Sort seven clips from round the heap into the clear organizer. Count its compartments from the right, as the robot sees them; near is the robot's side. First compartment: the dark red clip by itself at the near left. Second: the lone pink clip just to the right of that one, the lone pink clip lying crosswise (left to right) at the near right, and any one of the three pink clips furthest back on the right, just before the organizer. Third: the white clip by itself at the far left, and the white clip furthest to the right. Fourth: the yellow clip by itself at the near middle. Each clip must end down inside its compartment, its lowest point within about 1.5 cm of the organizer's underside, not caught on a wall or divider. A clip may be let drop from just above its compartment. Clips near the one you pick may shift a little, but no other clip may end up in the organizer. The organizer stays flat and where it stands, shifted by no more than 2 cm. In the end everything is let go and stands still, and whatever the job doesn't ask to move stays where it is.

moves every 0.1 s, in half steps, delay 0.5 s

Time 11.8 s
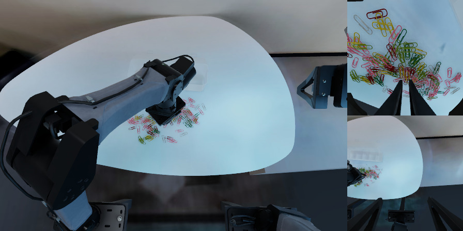C570 R573584295498590544600503500092 L493650304500600500576500566015

L514498503501506494500
L514498503501506494500
L514498503501506494500
L514498503501506494500
L514498503501504494500
L512498502503502495500
L512498502
L511498501
L509498500
L509498500
L509498500
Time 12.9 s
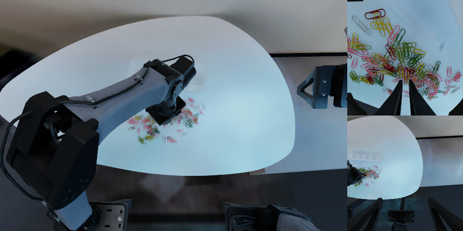C570 R573584295498590544600503500092 L493650304501600500576500565015

L509498500
L509498500
L509498500
L507498499
L505498498
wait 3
L502502492497502501500
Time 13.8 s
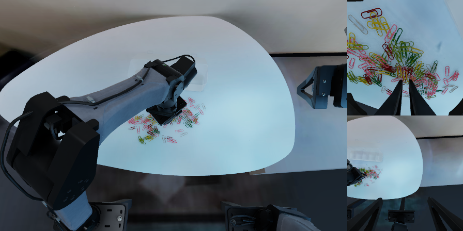C570 R573584295498590544600503500092 L494650304501600501577498564015

L503506486497504501500
L501506485
L500506488
L499502497497500501500
L498500504
L499498506
L499498506
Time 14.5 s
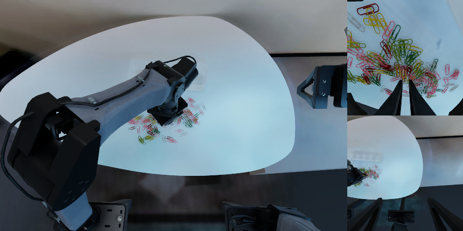C570 R573584295498590544600503500092 L495651303502600501577498563015

L499498506
L499498506
L499498506
L500498504
L500498504
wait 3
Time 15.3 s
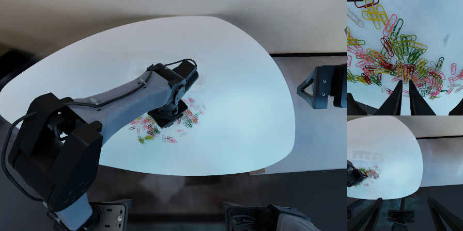C570 R573584295498590544600503500092 L495652302501600500578499563015

hold
L496502500
L495504497
L495504497
L495506497
L494506499
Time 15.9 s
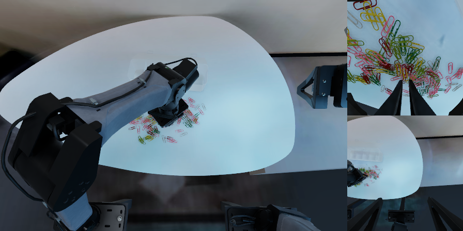C570 R573584295498590544600503500092 L495651303502600500578498562015

L493506501499500502500
L491506500
L491508500497498501500
L491508500
L489510499
L491510500
L492510498
L495510497
L496510495
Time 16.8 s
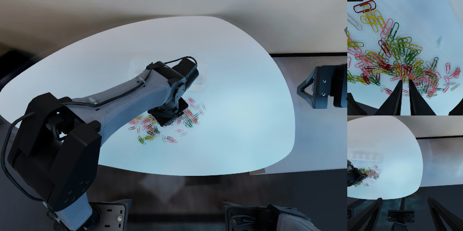C570 R573584295498590544600503500092 L495651303502600501578498562015

L495510497
L495510497
L496510495
L496510495
L495510497
L495510497
L495510497
L496510495
L495510497
L495510493
L494512490496502503500
L494512490
L494512490
L496512491
L496510491
L495510493
L495510493
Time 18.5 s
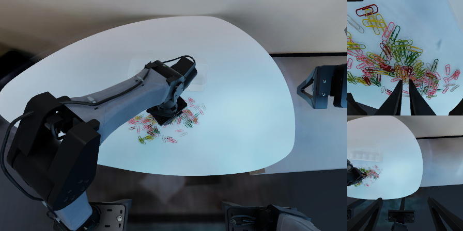C570 R573584295498590544600503500092 L494651304502600501578498562015

L495510493
L496510491
L495510493
L495510493
L495510493
L495508493
L495508493
L495508493
L495508493
L495508493
L495508493
L497508494
L498506495
L498506495
L498506495
L498506495
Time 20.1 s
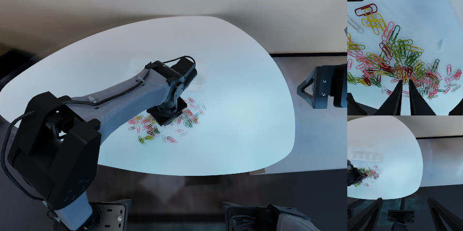C570 R573584295498590544600503500092 L494651304502600500579498562015

L498506495
L498506495
L497506496
L497506496
L497506496
L497504496
L497504496
L497504496
L499504497
L497504496
L497504496
L497504496
L499504497
L499504497499500502493
L499504497499500502493
L497504496
L499504497
L499504497
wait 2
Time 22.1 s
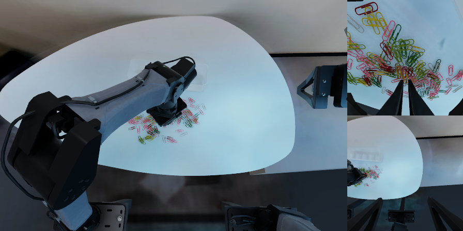C570 R573584295498590544600503500092 L494652303502600500579499562010

hold
L501484503505500496500
L503464506508500493500
L503458506509500491500
L505452507512500491500
L505458507511500492500
L507462508511500492500
L508462511511500492500
L509462512511500492500
L509460512511500492500
L509460512511500492500
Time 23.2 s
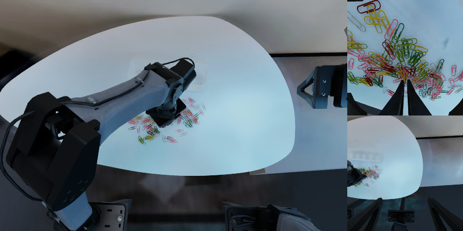C570 R573584295498590544600503500092 L493652302502600499578499562008

L508460514511500492500
L508460514511500492500
L511460513511500492500
L511460513509500491500
L511460513509500491500
L510460515511500492500
L511460513511500492500
L509460512511500492500
L510460515511500492500
L500500500500500500500
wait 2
L501496503
L503496504
L503496504
L507462508511500492500
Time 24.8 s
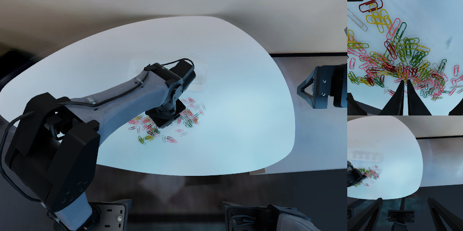C570 R573584295498590544600503500092 L493652302501600499578500562008

L512426516519500485500
L510414515523500483500
L512402516527500480500
L509420512522500485500
L505446507515500490500
L503472506507500495500
L503482506505500496500
L507478508507500495500
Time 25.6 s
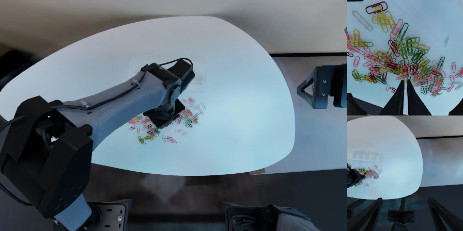C570 R573584295498590544600503500092 L493649301503600501578497562008

L507478508507500495500
L507478508507500495500
L508476511507500495500
L508476511507500495500
L508476511507500495500
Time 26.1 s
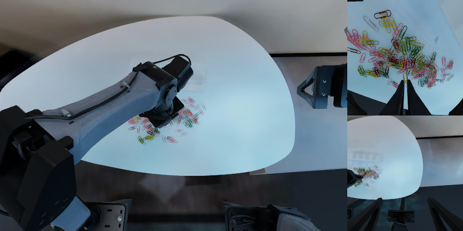C570 R573584295498590544600503500092 L492645301505600504578493562008

L508476511507500495500
L508476511507500495500
L509476509507500495500
L509478509507500495500
L509478509507500495500
L506478510507500495500
L506480510507500495500
L506480510507500495500
L506480510505500496500
L506482510505500496500
L507482508505500496500
L509482509505500496500
L509482509506500497500
L507482508506500497500
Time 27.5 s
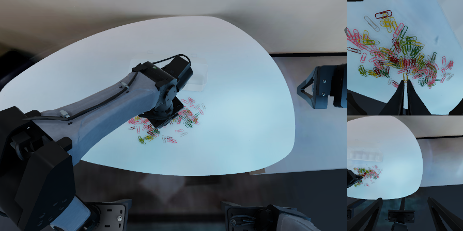C570 R573584295498590544600503500092 L492645301505600504578493562008

L507482508505500496500
L506482510505500496500
L506482510505500496500
L512442527517506489500
L518402546530510482500
L506384594541538484500
L489384633548562492500
L459418662545584509500
L441452666543598526500
L436496652534598537500
L433520632527596542500
L452546583511574534500
L471562545499554527500
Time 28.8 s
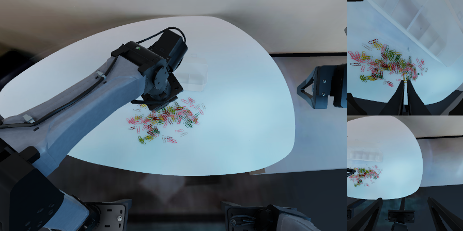C570 R573584295498590544600503500092 L494631312515597519584478550008

L489552519498534517500
L500532513499522511500
L501510514503512504500
L502506513504508502500
L504506514
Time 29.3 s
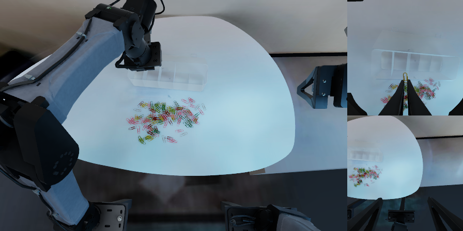C570 R573584295498590544600503500092 L479628340513594530599487497008

L504506514
L504506514
L502506513
L504506514
L502506513
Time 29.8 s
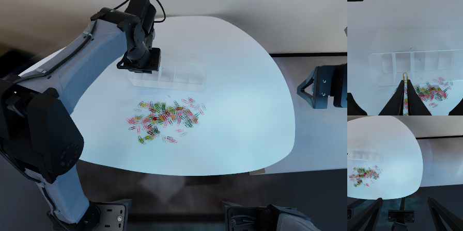C570 R573584295498590544600503500092 L478632340512596527599492486008

L502506513
L502506513
L502506513
L502520508499500502500
L502532505493500501500
L502536505492500502500
L503532506495500502500
L502510508
L502492508
L502492508
L503494506
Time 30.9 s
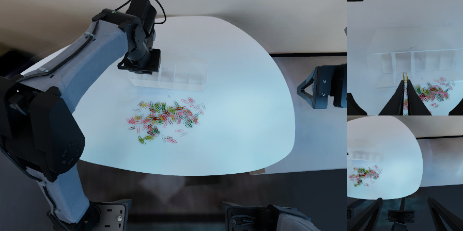C570 R573584295498590544600503500092 L478635340511596525599493485008

hold
hold
L500500504
L500500504
L500500504
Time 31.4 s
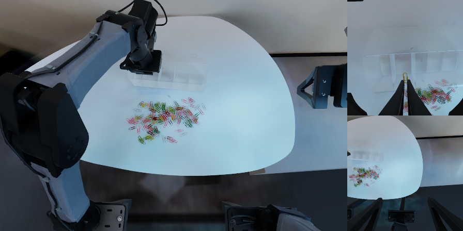C570 R573584295498590544600503500092 L479636341511596524599493485008

L501502503
L501502503
L501502503
L501502503
L501502503
L501502503
L501504503
L499504502
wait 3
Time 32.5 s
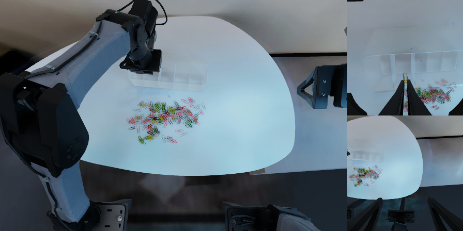C570 R573584295498590544600503500092 L479636341511596524599493485008

hold
L500482500505500498510
L501464503509500496510
L495448488518518501506
L489432471524536506500
L472440421522572519500
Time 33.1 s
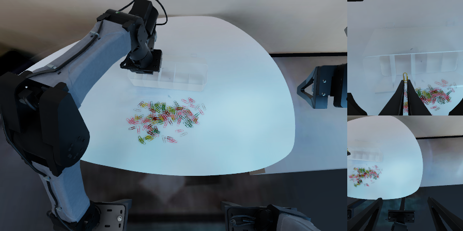C570 R573584295498590544600503500092 L479636341511596524599493485008

L465450390524600527500
L455482366520620534500
L448508358518630537500
L452536371511626534500
L458554386506618531500
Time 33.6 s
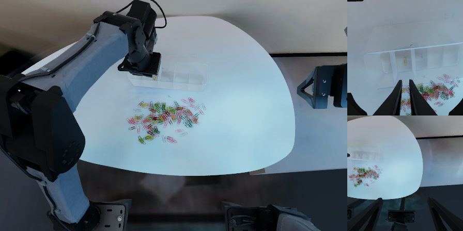C570 R573584295498590544600503500092 L477634337511597524597495475017

L470564425495582522500
L477568451486548517500
L489542483492524510500
L493530492496512507500
L492516493500506504500
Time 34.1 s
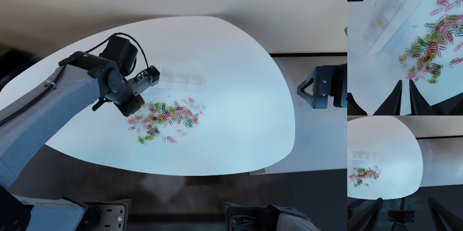C570 R573584295498590544600503500092 L467635310509598519564509423017

L494510494
L494510494
L494510494
L494510494
L494510494
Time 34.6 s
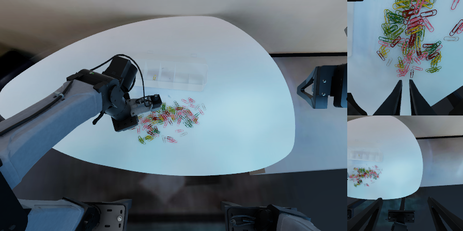C570 R573584295498590544600503500092 L463645300505600508534506406017

L494508494
L496504495
hold
hold
hold
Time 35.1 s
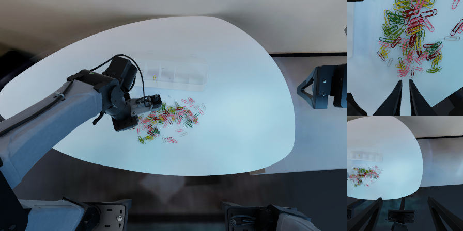C570 R573584295498590544600503500092 L463645300505599509533507406017

hold
hold
hold
L502496501
L502496501
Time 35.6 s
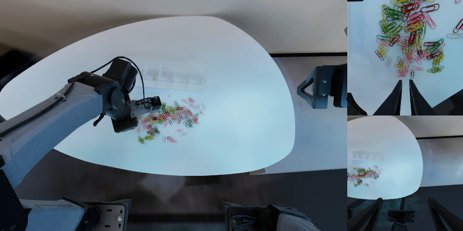C570 R573584295498590544600503500092 L462646299504600509533507406017

L500514488495498502500
L496532473486496504500
L495540472484496505500
L496542477484494505500
L496544482481494506500
L496546482480494507500
L498524492489496503500
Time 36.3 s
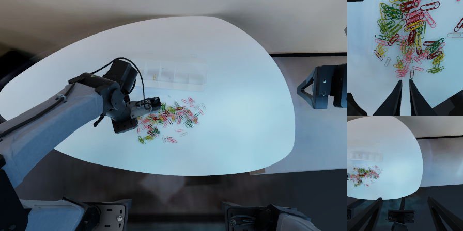C570 R573584295498590544600503500092 L462647299504600508533507406017

L499500502500496500500
hold
hold
hold
hold
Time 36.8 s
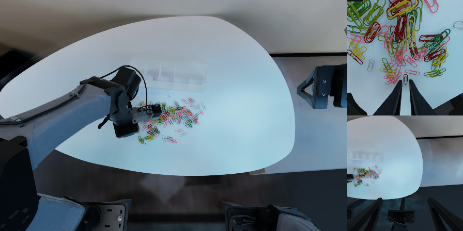C570 R573584295498590544600503500092 L461653295500600499532499405017

L498508499497496501483
L499512497495496502483
L513464526515496494494
L527416551532494488493
L557392588540488481493
L587374620546484477493
L614390630538478475493
L621418621527474476493
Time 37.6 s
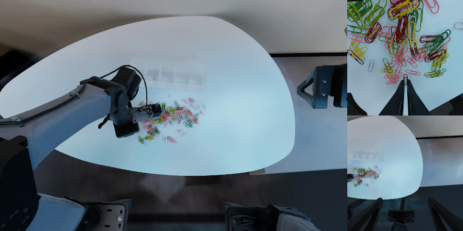C570 R573584295498590544600503500092 L461653295500600499533499405008

L629450611513472475493
L632462604510470474493
L643462596509468471493
L652462590508468468493
L647474573506470469493
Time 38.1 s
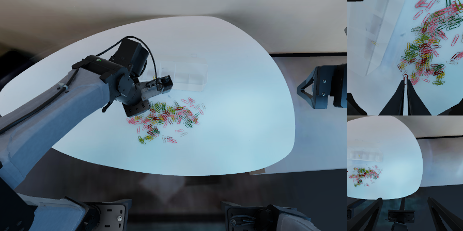C570 R573584295498590544600503500092 L475635313511596524539518410008

L636488560501472469493
L581532531492478485493
L537564516486484497493
L507558504486490501493
L503534506492494502493
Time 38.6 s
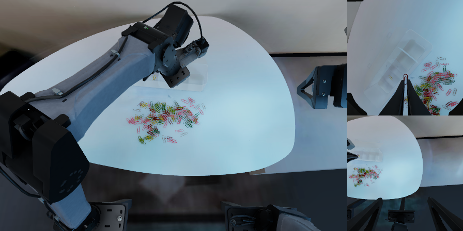C570 R573584295498590544600503500092 L504627334523590536555518418008

L503506506
L505496507
L504496509
L502496508
L502496508
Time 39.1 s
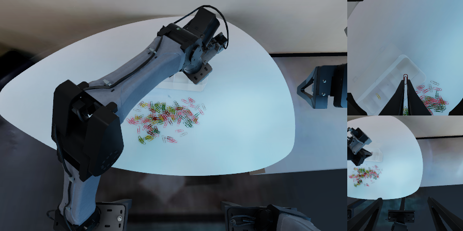C570 R573584295498590544600503500092 L518634338526590534563511423008

L502496508
L504496509
L503496506
L503500506
L501506503
L501506503
L500506504
L501506503
L501506503
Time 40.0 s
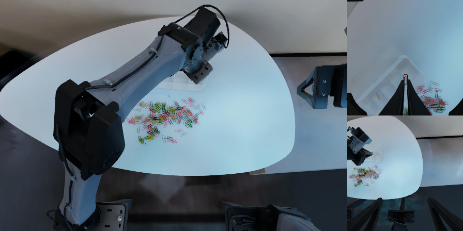C570 R573584295498590544600503500092 L518634339526590534563511424008

L501506503
L501506503
L501506503
L501504503
L501504503
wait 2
L501498503
L501474503505500496516
L501452503508500493516
L483440498508490490513
L466428491505482487500
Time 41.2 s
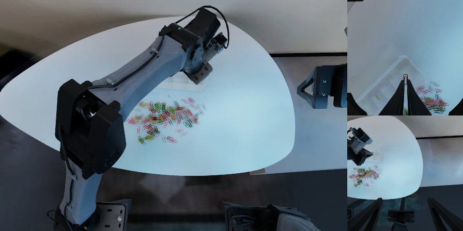C570 R573584295498590544600503500092 L518635339525591534564511424008

L425434462496464486500
L390444435487452486500
L371464411482442488500
L371480402479438489500
L377498392479438489500
L381510387478438490500
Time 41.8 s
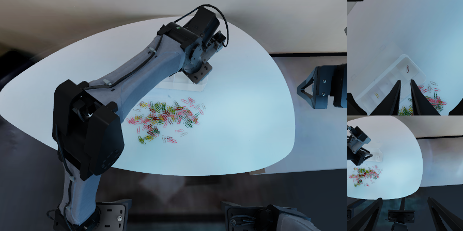C570 R573584295498590544600503500092 L516633338525591534568509427022

L386520383480438491500
L394524385481440492500
L411538397481448497500
L424550409479454500500
L455558437479472505500
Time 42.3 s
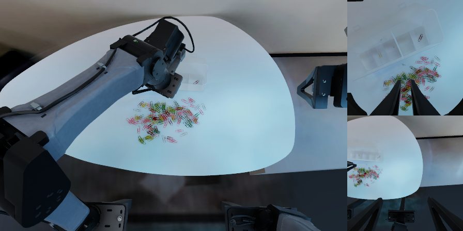C570 R573584295498590544600503500092 L491631320516595527589498455022

L474560456480488507500
L489536478488496505500
L493526483491500504500
L494514485
L495508488
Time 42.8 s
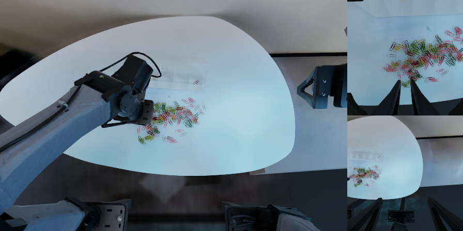C570 R573584295498590544600503500092 L472640299508599515599494487022

L495508488
L495508488
L495508488
L495508488
L495508488
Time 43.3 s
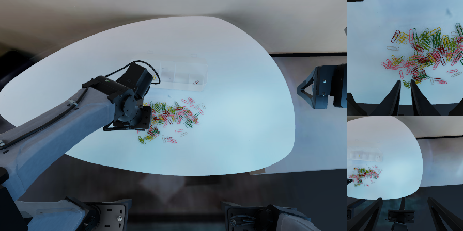C570 R573584295498590544600503500092 L471645296505599509600496491022

L495508488
L497504494
hold
hold
hold
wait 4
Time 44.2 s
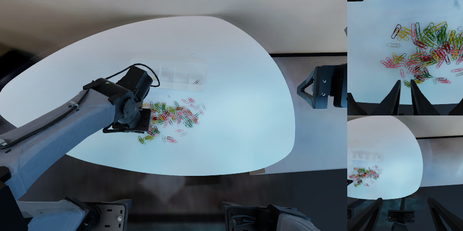C570 R573584295498590544600503500092 L470646295504600507600497491022

hold
L500496500
L500496500
L491516488495494502500
L482536479485490506500
L483542477483490507500
L486540483483492507500
L487548482479494509500
L486554479476496510500
L496528491488498505500
L504500505500502500500
L504502505
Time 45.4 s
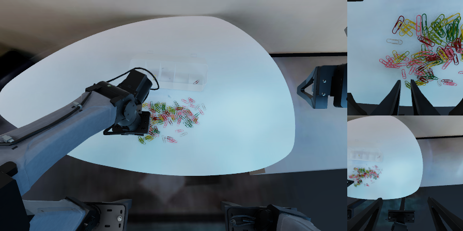C570 R573584295498590544600503500092 L469650293502600504600498493022

L504502505
L502502505
L502502505
L502502505
L503502504
L503502504
L503502504
L503502504
L503502504
L503502504
L503502504
L501502503
L501506503497500501478
L500510500496500503478
L514462524515506494492
L530412550534512484493
L556384590544532483493
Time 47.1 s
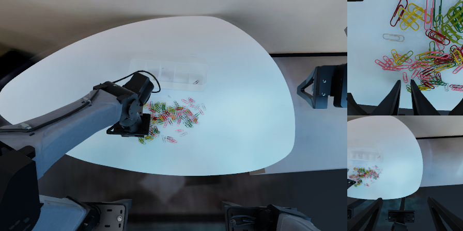C570 R573584295498590544600503500092 L468653292500600499600500494022

L577368622551550482493
L594384638548568492493
L595414631539580503493
L598450629535588515493
L601462628535592519493
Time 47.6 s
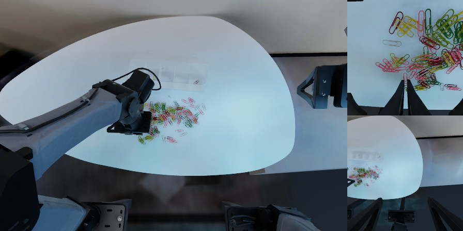C570 R573584295498590544600503500092 L470650295503600505600498492008

L600472618536590522493
L596476612536586522493
L558518566518564521493
L521558528502540522493
L498556499493522517493
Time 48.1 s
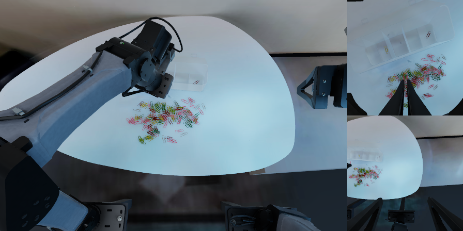C570 R573584295498590544600503500092 L488631322516594529590498456008

L497532496494512511493
L497508496499508506493
L499498497
hold
hold
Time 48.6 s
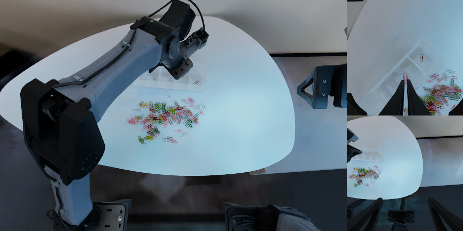C570 R573584295498590544600503500092 L503632341522591535561516422008

L498476499503502499514
L498456499508502498513
L481442494509506500511
L464428487511512504500
L421426466512528516500
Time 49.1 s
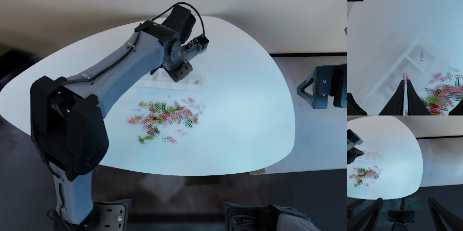C570 R573584295498590544600503500092 L503635341520592533558516420008

L380434448511540526500
L352462429503552536500
L349486418499560540500
L361522404487566541500
L371546393478570540500
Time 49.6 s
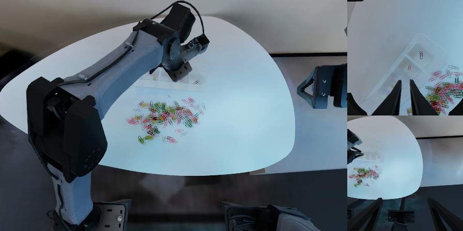C570 R573584295498590544600503500092 L502633340521592534554519418020

L402570408471560532500
L428584420466550525500
L463572446471532516500
L485568465476518510500
L492552473481508506500
